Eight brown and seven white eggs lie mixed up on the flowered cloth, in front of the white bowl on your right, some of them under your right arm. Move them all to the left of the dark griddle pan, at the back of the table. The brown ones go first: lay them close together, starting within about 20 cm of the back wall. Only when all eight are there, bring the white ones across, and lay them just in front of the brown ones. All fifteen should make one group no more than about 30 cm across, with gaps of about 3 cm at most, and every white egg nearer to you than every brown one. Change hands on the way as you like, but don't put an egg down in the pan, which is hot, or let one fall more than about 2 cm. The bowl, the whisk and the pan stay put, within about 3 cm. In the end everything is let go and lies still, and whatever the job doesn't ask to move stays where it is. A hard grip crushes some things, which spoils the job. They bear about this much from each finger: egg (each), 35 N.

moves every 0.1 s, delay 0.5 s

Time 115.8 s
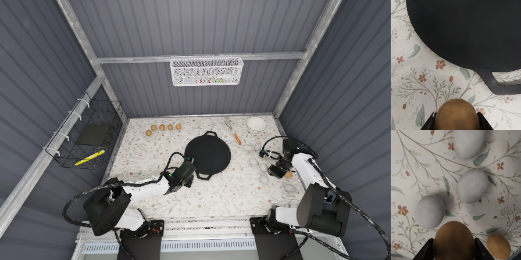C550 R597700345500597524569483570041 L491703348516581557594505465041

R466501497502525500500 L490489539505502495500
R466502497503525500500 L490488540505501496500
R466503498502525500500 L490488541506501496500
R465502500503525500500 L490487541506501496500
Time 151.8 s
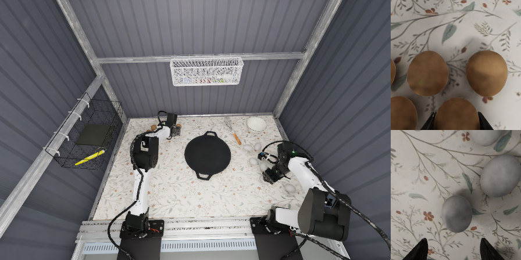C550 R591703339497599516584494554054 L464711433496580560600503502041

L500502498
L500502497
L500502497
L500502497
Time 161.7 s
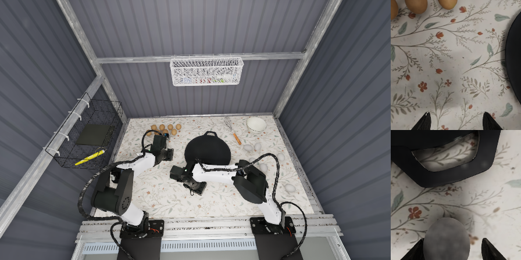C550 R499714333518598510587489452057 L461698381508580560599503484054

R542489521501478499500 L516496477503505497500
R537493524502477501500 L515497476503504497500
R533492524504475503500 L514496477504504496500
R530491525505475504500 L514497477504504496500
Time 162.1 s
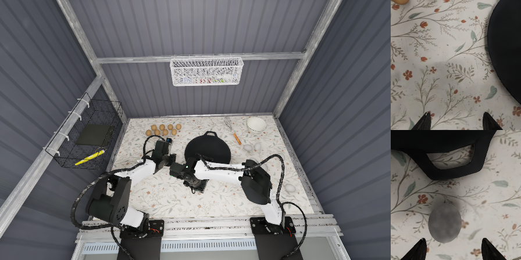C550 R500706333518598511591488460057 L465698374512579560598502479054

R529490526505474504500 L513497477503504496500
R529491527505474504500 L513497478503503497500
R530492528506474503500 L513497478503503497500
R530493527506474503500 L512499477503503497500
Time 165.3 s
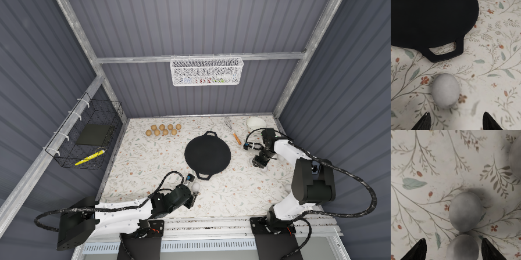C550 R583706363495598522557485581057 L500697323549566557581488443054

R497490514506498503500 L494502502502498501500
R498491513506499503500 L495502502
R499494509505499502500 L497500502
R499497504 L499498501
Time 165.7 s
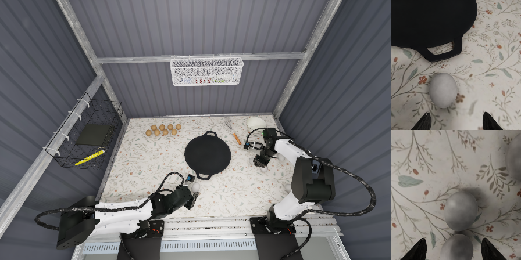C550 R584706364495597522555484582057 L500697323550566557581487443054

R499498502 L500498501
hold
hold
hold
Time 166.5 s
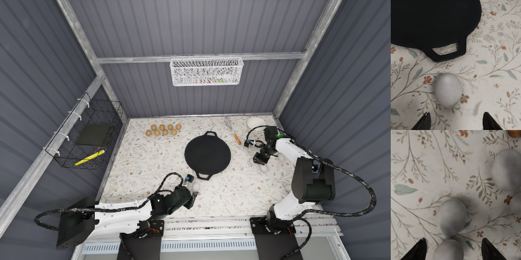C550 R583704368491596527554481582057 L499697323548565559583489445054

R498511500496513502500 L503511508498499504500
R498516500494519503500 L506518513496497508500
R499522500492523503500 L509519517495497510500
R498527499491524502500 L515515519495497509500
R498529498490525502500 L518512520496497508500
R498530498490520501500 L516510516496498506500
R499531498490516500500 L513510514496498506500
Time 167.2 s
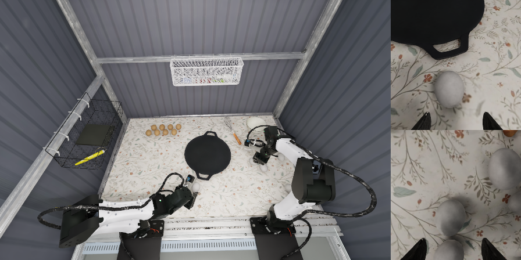C550 R583704368492596528559482579057 L499701324545568558584492446054

R499528497491511499500 L509506510497498504500
R499522498492507498500 L507505508498499503500
R499515498495504498500 L504503504
R500511499496502498500 L502501503
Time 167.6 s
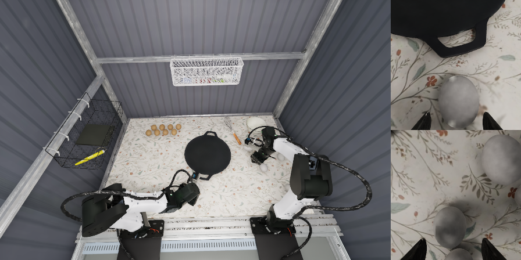C550 R583707370493597525573487568057 L500708329533575557587499450054

R500507500497502498500 L503499503
R500507499497502498500 L503498503
R500507500497501498495 L503498503499500501495
R500507500497501498495 L503498503499500501495
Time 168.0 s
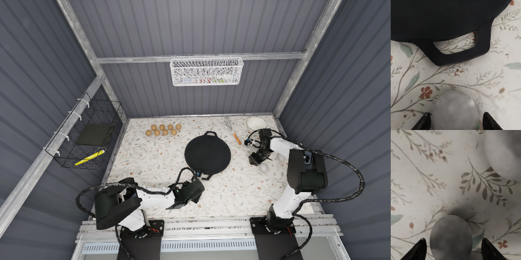C550 R582714370495598518580493559057 L503712332528578555587503452054

R500506500498501499494 L502500502499500501494
R500503500499501499494 L499503500498500502494
R500500500500501500494 L498504498498500502494
R500500500500500500494 L499502499499500501494
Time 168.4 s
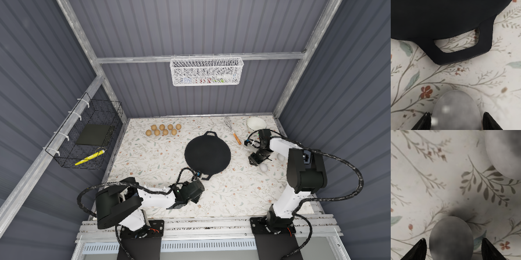C550 R583715370495598518581493558056 L503712332528579555588503452054

R500500500500500500494 L501500499499501500494
R500500500500500500494 L501500499500501500494
R500500500500500500494 L501500499500500500495
R500500500500500500495 L501500499500500500495
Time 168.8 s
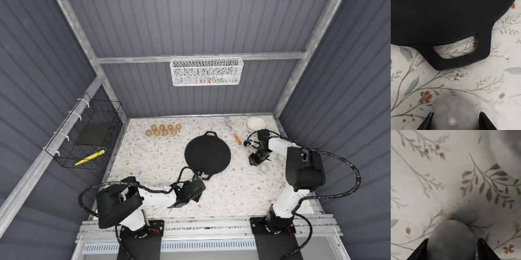C550 R582717370497599516581494558047 L504712333527579555588503452045

R500500500500500500495 L501500499500500500507
R500490500500500500507 L500488500
R500480500 L499477501
R499468499500502500500 L493468508500499499500
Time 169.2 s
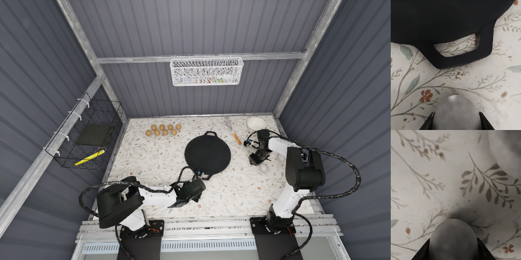C550 R582717370497599516582493557042 L504712333527579555588504452043

R497459496500505501500 L487461516501497498500
R488458490499509501500 L476471524501495499500
R480461484499511502500 L470483527501495501500
R471474478498513502500 L468494527501496501500
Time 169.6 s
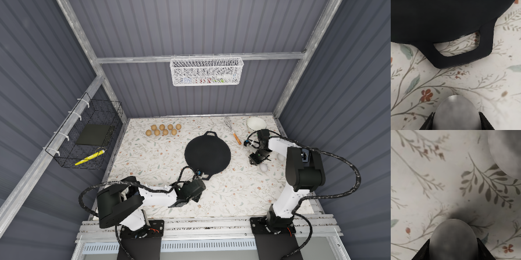C550 R583716370497599516582493557042 L504712333526580554588504452043

R468484475497515502500 L469496528501497500500
R467492475498517502500 L471496528502498499500
R468498474497518502500 L472496529503498499500
R469502473497519501500 L474495529503499498500
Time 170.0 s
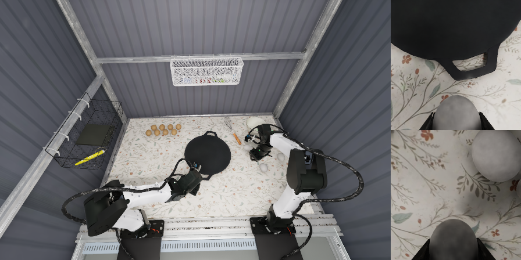C550 R582708372497599517584493554042 L501702338526579556590502456043

R470501476498519501500 L475495530504499498500
R470501477500520501500 L476495532504499498500
R470500479501520502500 L477495534504499498500
R470499481501520502500 L478494536505498498500
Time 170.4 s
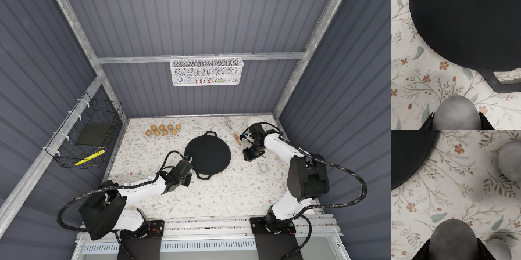C550 R570701368497598517588494546042 L489702348519580556593503463043

R470499483502520502500 L479490539506498497500
R470500484502520502500 L480488540507498497500
R470500484502520502500 L479488541507498497500
R470501484501520501500 L478488541507498498500
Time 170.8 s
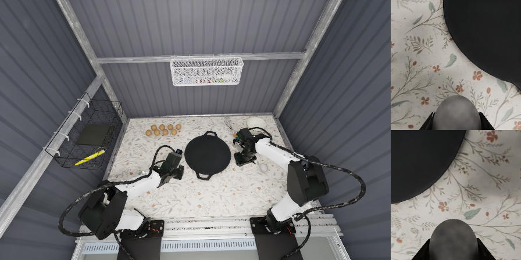C550 R557702360499599514595496532042 L477702358515581556595503470043

R470502485501520501500 L477489541507498498500
R470503486501520501500 L476489541507498498500
R468501488502520501500 L475489541507498498500
R467499490503520502500 L475489540507497499500
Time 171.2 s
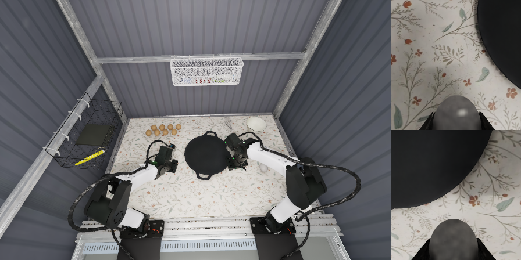C550 R547702355500599514598497520042 L468703366512582556597503475043

R466498491503520502500 L475489540507497499500
R468499490502520501500 L475489540507497499500
R468499490502520501500 L474490541507497499500
R470500488502520500500 L473490541506497499500
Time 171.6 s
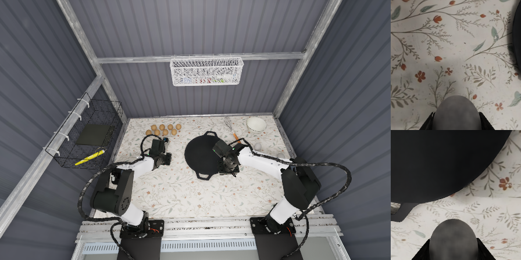C550 R536704349502599513600497506042 L459703377509581558598503481043

R471500487501520499500 L473490540506497499500
R472501487501520499500 L472490539506496500500
R472501487501520499500 L472492536505496500500
R474503486501519497500 L472496535503496500500
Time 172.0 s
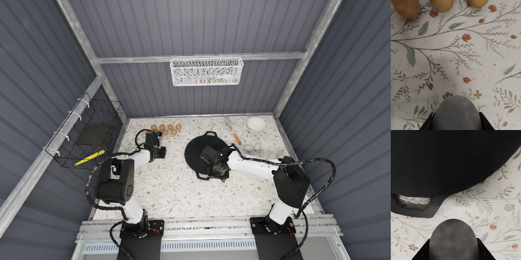C550 R524704344502599513600499491042 L449703388505580559599503487043

R476504487501518495500 L473499533502496499500
R487503492501514495500 L482499524
R494508495501513494500 L486504519500498499500
R500510497500511493500 L490507516500499499500
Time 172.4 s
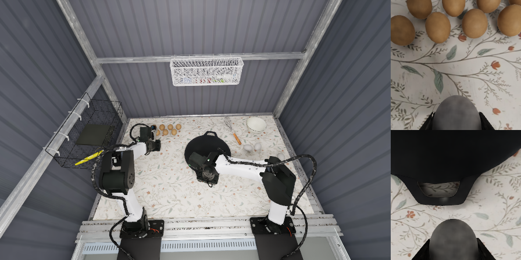C550 R510705339503599513597500474042 L438702401501578562600503494043

R498513497500509493500 L490508518500498499500
R499512496501507494500 L490507515
R503510498501505494500 L493506512
R505507501501503495500 L495504510501499500500
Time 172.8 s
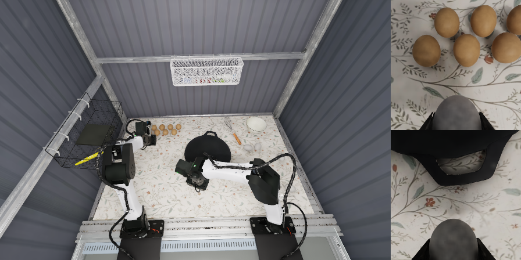C550 R500707335506599512592499461042 L430703411498578562600503500043

R506506503501502495500 L496503509
R508507503501501495500 L496503510
R508507503501501495500 L496503509
R507507503502501495500 L495503509
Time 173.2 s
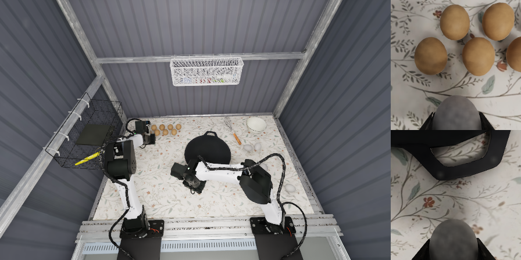C550 R497711333510599510589496454042 L427707415497580560600502501043

R507506503502501496500 L495501510502499500500
R506504503502501497500 L496497510503499500500
R506501503502500497500 L496496509503499500500
R507501503502500497500 L497497505
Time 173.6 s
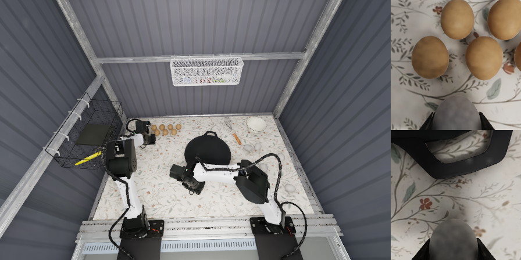C550 R497714333512599509588494453042 L426710416497581559600502501043

R507501502502500496500 L497497505
R507501502502500497500 L497496505
R506501502501500497500 L497496505
R505501501 L497496505
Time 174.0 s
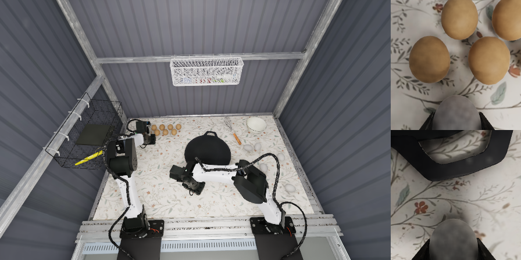C550 R497715333514599509588492452042 L426712417497581558600502502043

R504501501 L498497504
R504501500 L499497504
R503501500 L500498503
R503501499 L500498503
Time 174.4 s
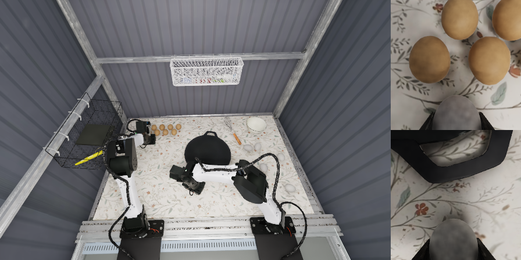C550 R498715333514598510587492452042 L426712417497581558600502502043

R502501500 L500498502
hold
hold
hold
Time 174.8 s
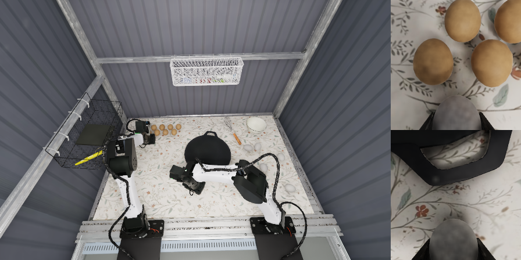C550 R498715334515598511587492452042 L425711417497581559600502502043

hold
R500500500500500500514 L500500500500500500514
R500500500500500500514 L500500500500500500509
R500500500500500500509
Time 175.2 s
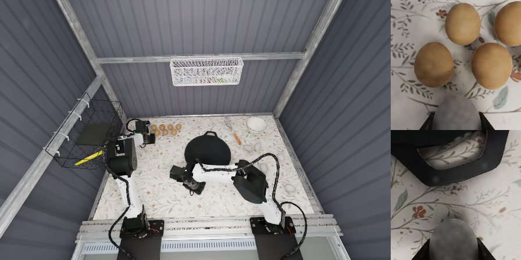C550 R498715334516598510587491452042 L425711418497580560600502502043

hold
L501502498
L501502498
L501502498
R499490498 L501493491
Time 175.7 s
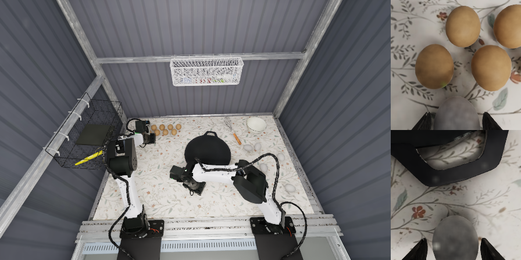C550 R498715333516598510587491452055 L425710419497580560600502502053

R498479496 L501484484
R498467496501499500500 L502474475500502500500
R497457495501497501500 L504464467501503499500
R509457497501495501500 L510461463502505499500
R521458499502493500500 L516467461502507499500
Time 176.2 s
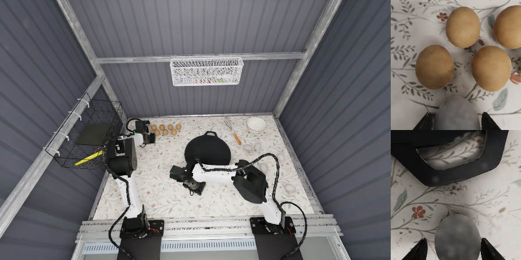C550 R499715333516598510587490452055 L425710419497580560600502502052

R533466504502491500500 L524481458501509499500
R540478508502490500500 L530493457500510498500
R545489512502489499500 L534498459500510498500
R541494516503489500500 L538496463502510498500
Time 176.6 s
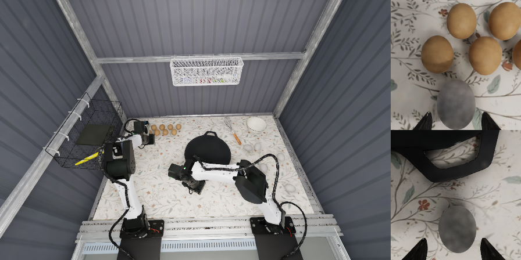C550 R498710333518598510587489453055 L425705413497579561600502502052

R535494516504488502500 L538493466504510499500
R532493517504487503500 L536491467505510499500
R532494517505487503500 L534492468506509498500
R533494518505487503500 L534493467505509498500
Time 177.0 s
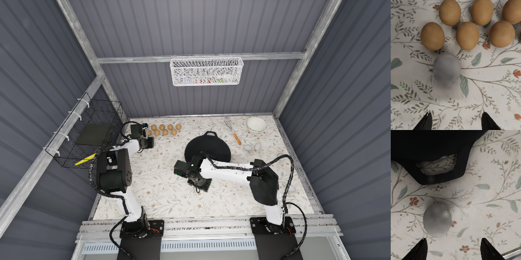C550 R508702333519598511590487459055 L430699401502579562600500498052

R533495517505487503500 L534495466505509497505
R532495518505487503500 L535495467504508497505
R532496518505487503500 L534496466504508497500
R532496518505487503500 L534497466504508497500
